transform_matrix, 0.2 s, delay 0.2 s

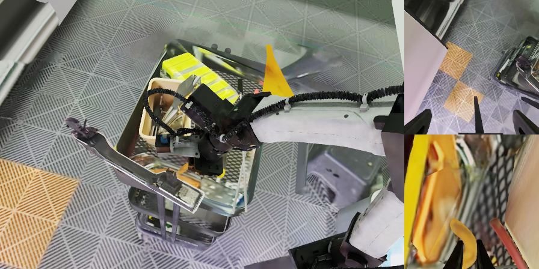R 276 -50 15, 7 30 -95, 97 -26 -1, 16. L 272 351 322, 49 -1 -87, 0 -100 1, 94. Camera 49 76 639, 42 -24 -88, -27 -95 13
right matrix: 0.249 0.966 0.070 0.276 0.917 -0.258 0.305 -0.050 0.312 -0.012 -0.950 0.015; gripper: 0.016
left matrix: 0.871 -0.004 0.492 0.272 0.001 -1.000 -0.010 0.351 0.492 0.009 -0.871 0.322; gripper: 0.094

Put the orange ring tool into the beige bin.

right matrix: 0.249 0.966 0.069 0.275 0.917 -0.258 0.304 -0.050 0.312 -0.012 -0.950 0.020; gripper: 0.000
left matrix: 0.870 -0.004 0.492 0.272 0.001 -1.000 -0.010 0.351 0.492 0.009 -0.870 0.322
